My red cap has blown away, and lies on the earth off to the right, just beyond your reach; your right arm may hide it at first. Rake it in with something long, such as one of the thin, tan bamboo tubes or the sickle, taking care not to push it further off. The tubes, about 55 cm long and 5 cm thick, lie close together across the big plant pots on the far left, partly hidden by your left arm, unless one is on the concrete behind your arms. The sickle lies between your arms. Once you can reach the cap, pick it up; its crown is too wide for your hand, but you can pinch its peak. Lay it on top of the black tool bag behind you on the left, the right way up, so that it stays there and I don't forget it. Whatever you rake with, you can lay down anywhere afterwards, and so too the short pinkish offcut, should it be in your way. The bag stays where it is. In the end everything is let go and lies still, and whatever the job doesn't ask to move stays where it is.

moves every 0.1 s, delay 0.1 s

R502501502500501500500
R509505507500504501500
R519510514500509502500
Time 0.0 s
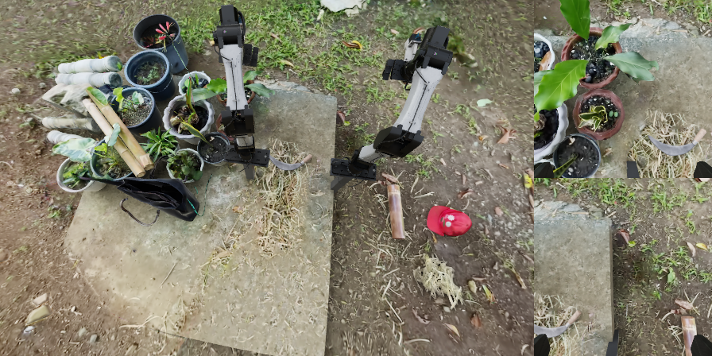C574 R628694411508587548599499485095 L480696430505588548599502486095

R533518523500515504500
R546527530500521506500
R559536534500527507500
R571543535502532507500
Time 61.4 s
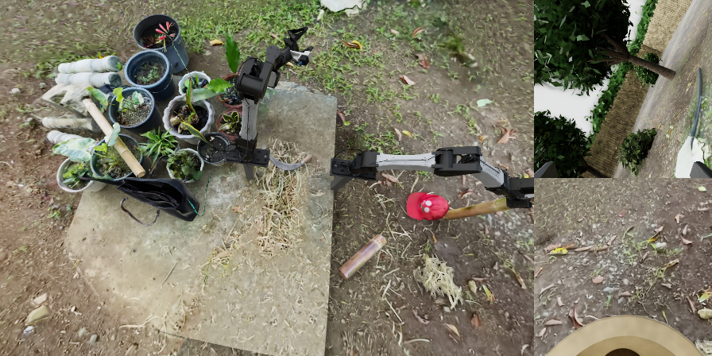C574 R782752301585548480477500403053 L552704467581473552539591485090

R483501519499498501490
R478493527499496501490
R477483534499495499490
R480474536499495496490
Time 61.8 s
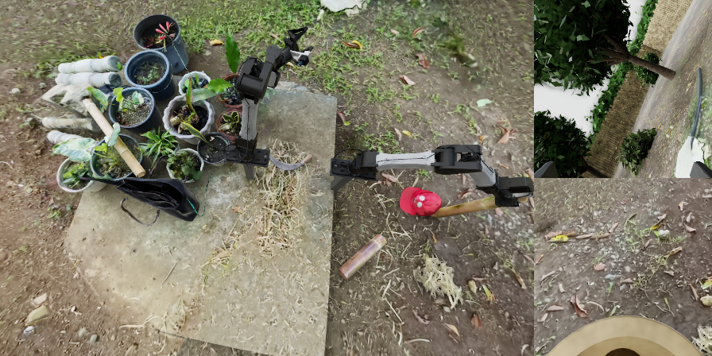C574 R775760305583553481478500402053 L552704467581473552539591485090

R482469535498495493490
R485467530498495492490
R491468520498497492490
R494470516498497493490
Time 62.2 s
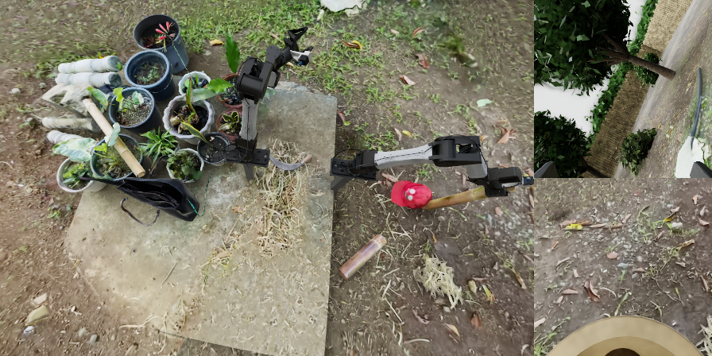C574 R767759316583554486484500401053 L552704467581473552539591485090

R494473514498498493490
R493475514498498494490
R494476514498498494490
R497477511498498495490
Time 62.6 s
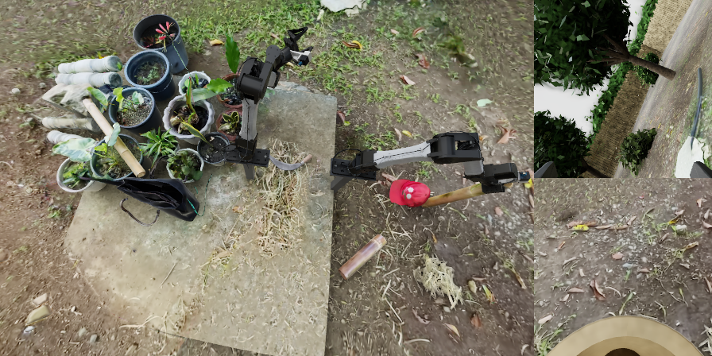C574 R764758320584553488486500401053 L552704467581473552539591485090

R498477509498499495490
R498478508499499495490
R497478508499499495490
R497479509499499495490
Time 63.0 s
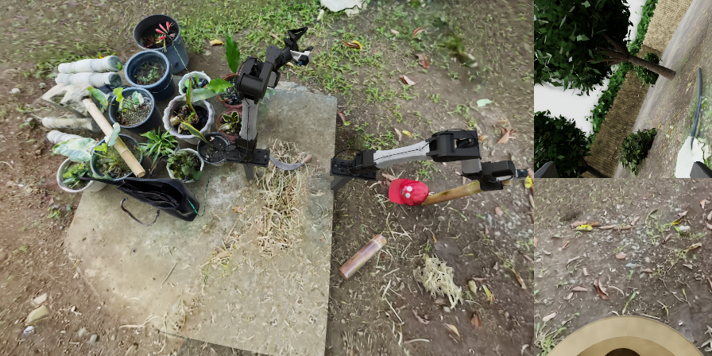C574 R762757323585552489487500401053 L552704467581473552539591485090

R498479509499499495490
R499480507499499495490
R501480505499500496490
R502480503499500496490
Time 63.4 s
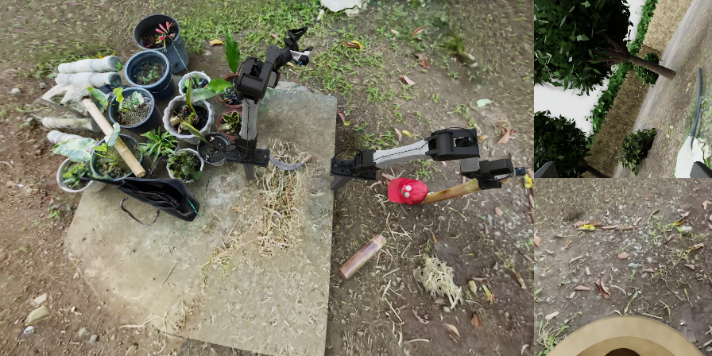C574 R761757324585552490488500401053 L552704467581473552539591485090

R502480503499500496490
R502480503499500496490
R502480503499500496490
R502482502499500496490
R502487501498500497490
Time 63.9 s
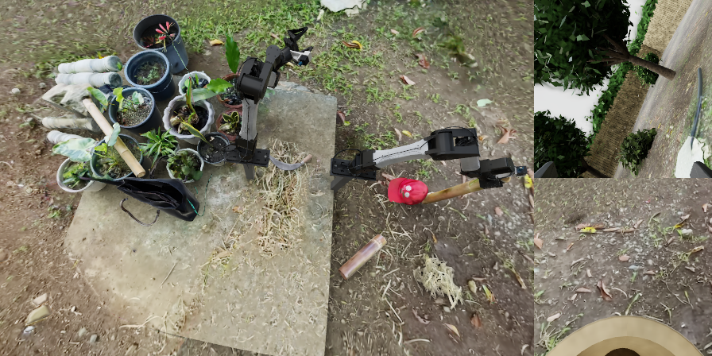C574 R761754325586550491489500401053 L552704467581473552539591485090

R501495498
R500502497
R500503498
R500503498
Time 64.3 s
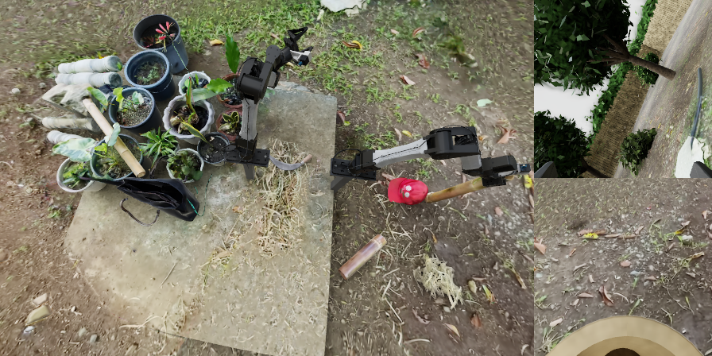C574 R762751326587548491489500401053 L552704467581473552539591485090

R500502498
R501502497
R500502498
R500502498
R500503498
R500503499
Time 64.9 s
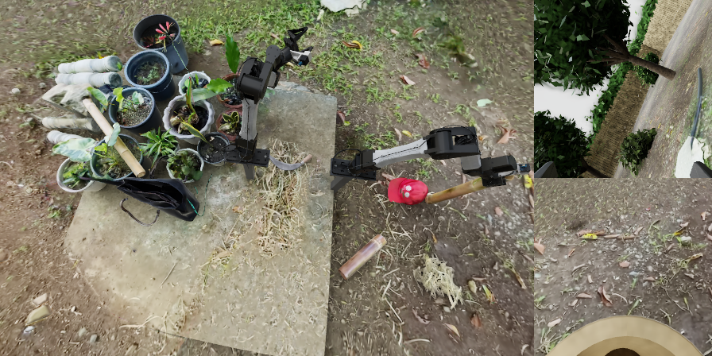C574 R762751326587548490489499401053 L552704467581473552539591485090

R500503499
R500503500
R500503500
R500503500
R500503499
R500503500
R500503500
R497503507501499501490
R493503513501498501490
R487503524501496501490
R484500532501494500490
R488492530501494499490
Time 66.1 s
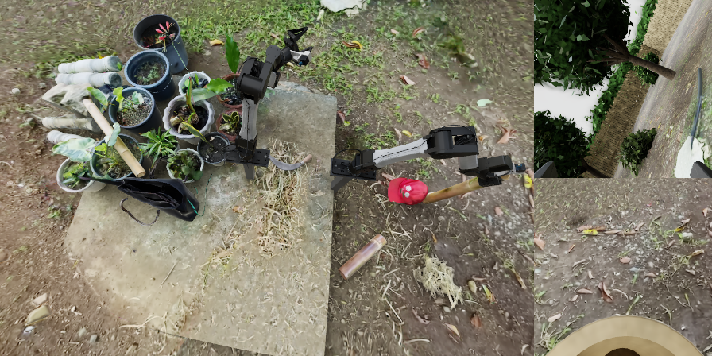C574 R759755328586550491490499400053 L552704467581473552539591485090

R490483527501494498490
R492481524501495497490
R491482522501495497490
R492484521501496497490
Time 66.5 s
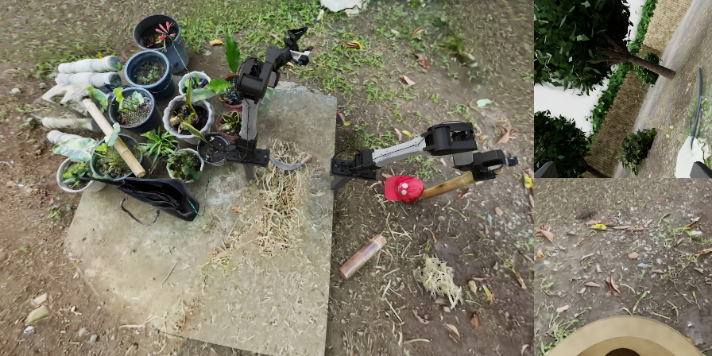C574 R756756334586550494494498400053 L552704467581473552539591485090

R494485517502496498490
R495486515502497498490
R495486513502497498490
R494486514502497498490
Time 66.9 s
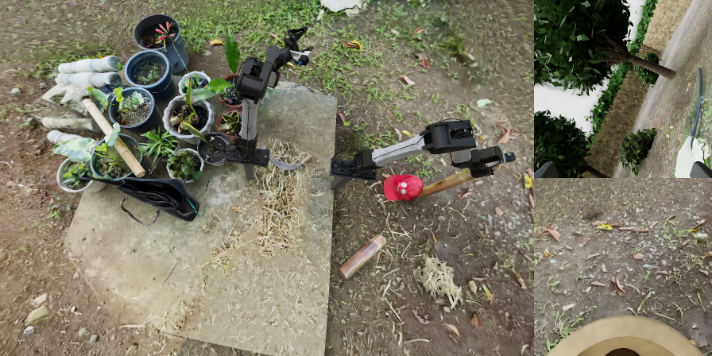C574 R754755339587550497497498400053 L552704467581473552539591485090

R494486515502497499490
R494486516502497499490
R495487513502497499490
R496488510
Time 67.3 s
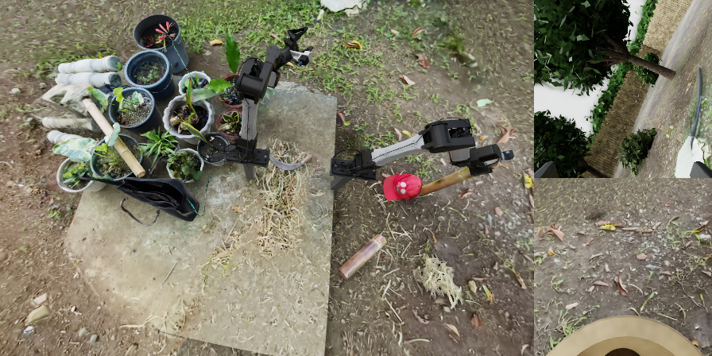C574 R753755341587549498499498400053 L552704467581473552539591485090

R497488507
R498488506
R498488506
R498488506
R498489506
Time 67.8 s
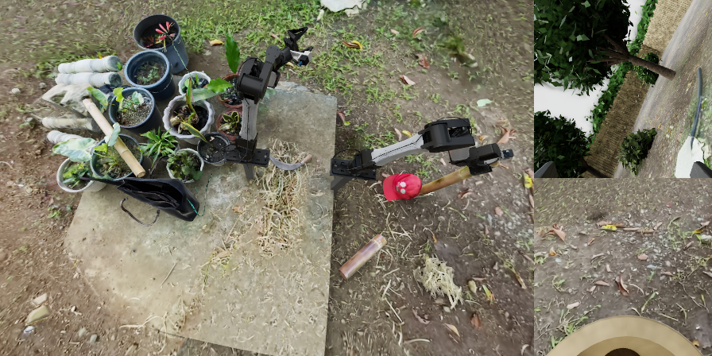C574 R753754342587549498499498400053 L552704467581473552539591485090

R498493506
R499498504
R498503501
R498505499
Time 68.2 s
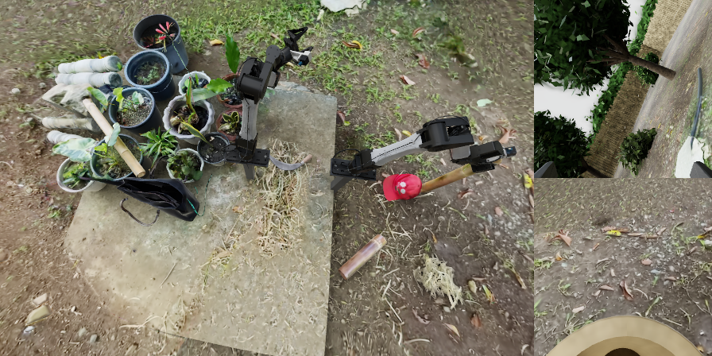C574 R753750344588547501501499400053 L552704467581473552539591485090

R499505498
R500504498
R500503498
R500503498
R500503498
R500503498
R500503499
R500503499
R500503499
R500503499
R500503500
R500502500
R500502500
R500502500
R494502505
R489502510500498500490
R479502518500496500490
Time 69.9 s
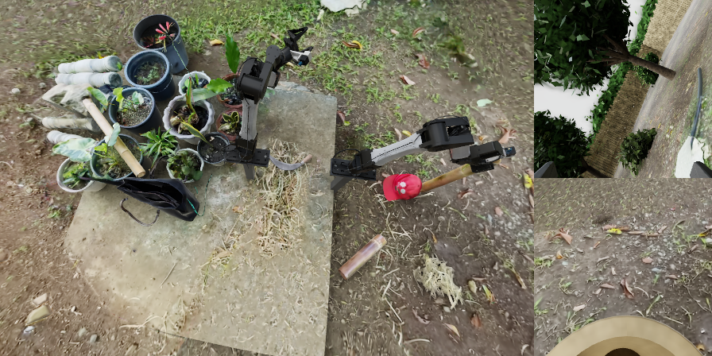C574 R752751344588548501501500400053 L552704467581473552539591485090

R473500524500494501490
R477496523500495500490
R482492521500495499490
R485490517500496498490
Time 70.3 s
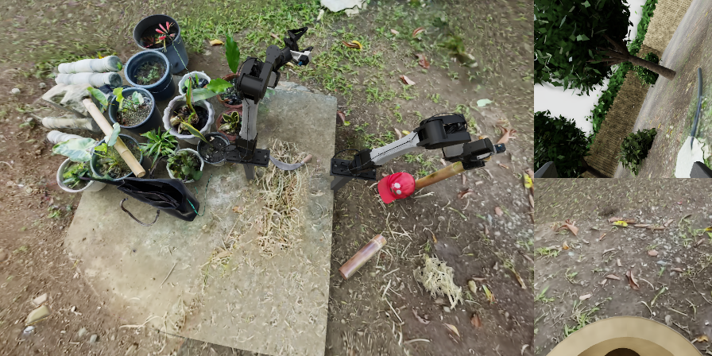C574 R745754349586550504505499400053 L552704467581473552539591485090

R486489515500496497490
R487489514500496497490
R491489512500497496490
R493488510500497496490
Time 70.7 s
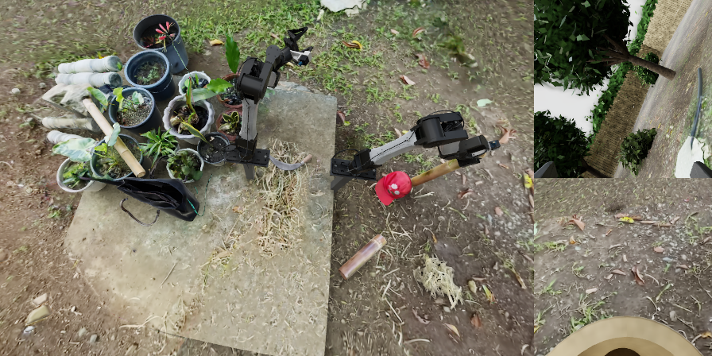C574 R740754353586551506508499400053 L552704467581473552539591485090

R494488510500498496490
R494488510500497496490
R493488511500497496490
R493488511501497496490
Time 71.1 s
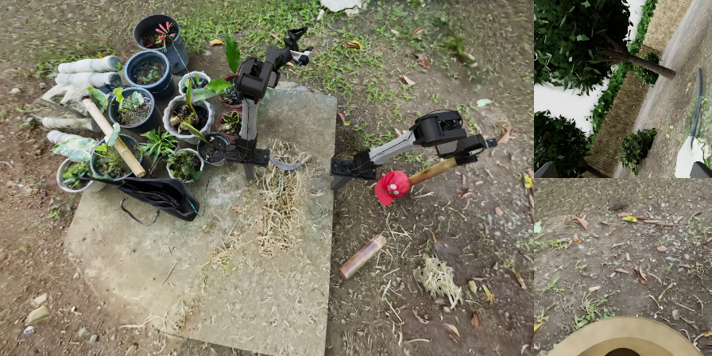C574 R738754355586551508509499400053 L552704467581473552539591485090

R496488508501498496490
R498487506500498496490
R500487505500499496490
R500488505501499496490
